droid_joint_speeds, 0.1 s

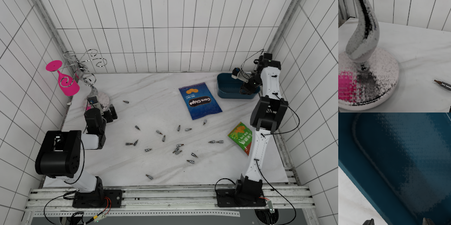R joints -16 144 141 -73 -16 -66, 531 -404 91, 30 19 -93, 77 -63 12, 41. L joints 1 90 25 46 -9 -8, 406 333 104, 93 16 -32, 20 -98 8, 92. Camera -175 -3 909, 57 0 -82, 0 -100 -1

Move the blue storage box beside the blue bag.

[-0.05, 0.05, -0.01, 0.02, -0.17, -1.14, 0.56, 0.00, 0.00, 0.00, 0.00, 0.00, 0.00, 0.00]
